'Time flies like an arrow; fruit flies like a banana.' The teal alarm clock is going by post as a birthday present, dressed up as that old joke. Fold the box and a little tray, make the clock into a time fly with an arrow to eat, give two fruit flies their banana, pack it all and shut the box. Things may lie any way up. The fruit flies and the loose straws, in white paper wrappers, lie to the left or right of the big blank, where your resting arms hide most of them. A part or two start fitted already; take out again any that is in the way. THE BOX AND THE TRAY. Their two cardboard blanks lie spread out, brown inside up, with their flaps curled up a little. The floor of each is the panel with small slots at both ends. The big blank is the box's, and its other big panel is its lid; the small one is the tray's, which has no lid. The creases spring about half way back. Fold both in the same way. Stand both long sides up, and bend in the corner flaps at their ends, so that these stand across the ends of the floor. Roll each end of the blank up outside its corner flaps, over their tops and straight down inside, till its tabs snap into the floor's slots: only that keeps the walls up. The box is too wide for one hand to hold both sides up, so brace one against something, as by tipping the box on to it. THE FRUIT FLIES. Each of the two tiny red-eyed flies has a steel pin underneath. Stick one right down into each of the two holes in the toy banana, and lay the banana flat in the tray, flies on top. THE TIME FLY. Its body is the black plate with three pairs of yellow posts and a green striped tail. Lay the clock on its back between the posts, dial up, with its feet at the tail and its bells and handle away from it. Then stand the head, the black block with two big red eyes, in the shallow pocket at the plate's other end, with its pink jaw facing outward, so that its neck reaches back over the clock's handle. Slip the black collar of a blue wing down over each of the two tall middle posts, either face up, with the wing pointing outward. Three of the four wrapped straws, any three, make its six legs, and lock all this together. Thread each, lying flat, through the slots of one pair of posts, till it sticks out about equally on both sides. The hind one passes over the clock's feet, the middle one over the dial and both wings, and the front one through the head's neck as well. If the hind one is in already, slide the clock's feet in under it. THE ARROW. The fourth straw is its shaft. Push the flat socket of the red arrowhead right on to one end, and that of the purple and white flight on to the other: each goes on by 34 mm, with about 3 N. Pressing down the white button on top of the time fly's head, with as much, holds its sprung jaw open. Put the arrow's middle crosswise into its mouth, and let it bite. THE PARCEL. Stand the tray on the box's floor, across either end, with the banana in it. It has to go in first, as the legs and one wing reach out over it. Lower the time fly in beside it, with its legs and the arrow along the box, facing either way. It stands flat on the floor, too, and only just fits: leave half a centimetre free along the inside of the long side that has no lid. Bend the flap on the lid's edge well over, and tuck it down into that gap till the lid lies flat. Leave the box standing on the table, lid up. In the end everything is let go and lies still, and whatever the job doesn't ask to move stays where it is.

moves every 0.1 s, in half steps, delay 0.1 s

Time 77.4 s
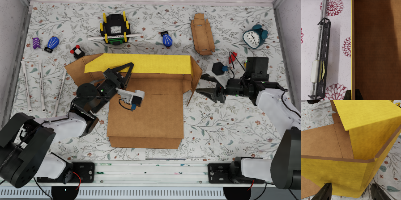C572 R542689328414543527534508594054 L486674339567500575499600501003

R448498512504522495500
R442498519507532494500
R454498525507546494507
R472494534506558496507
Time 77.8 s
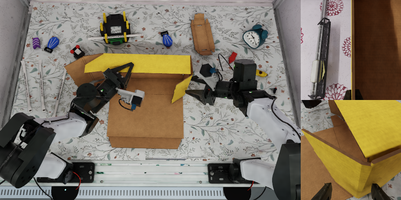C572 R534690328417545533540508591056 L486674340566500575499600501003

R484494537505562498507
R486492537507564498500 L503502497
R490492537507566498500 L506502496
R495492536506566500500 L507502494
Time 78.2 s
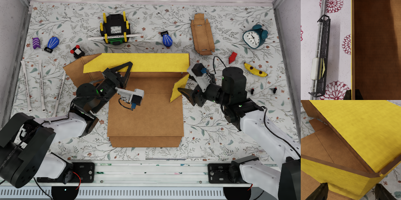C572 R530690331430548553562506578064 L485674340564500576499600501003

R499492536506566500500 L509502493498506499499
R501490537508566501500 L509500493498508499499
R506490541508566501495 L510500491498508499499
R508488546510568502495 L510502491498508499499
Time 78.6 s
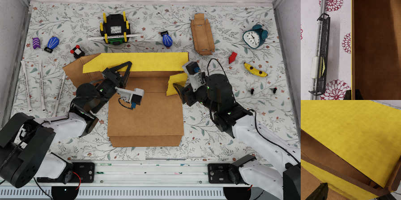C572 R528691334448550569581503558063 L485674341564500577499600501003

R513486550510568502488 L510502491498508499499
R516482549512568502491 L512502490498510499499
R525480546512570502481 L516502487498512499499
R532476544514572503484 L524502481498516499499
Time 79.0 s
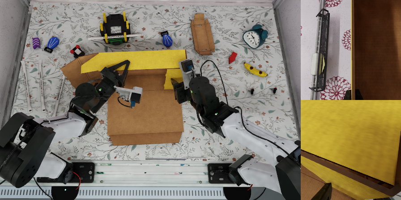C572 R526693337465552578592502540054 L483674342561500579499600501003

R536470539516560504489 L527502478498518499499
R537466533518552505485 L530502477498520499499
R539464526518548503486 L530502477498520499499
R539464521518544503478 L530502477498520499499
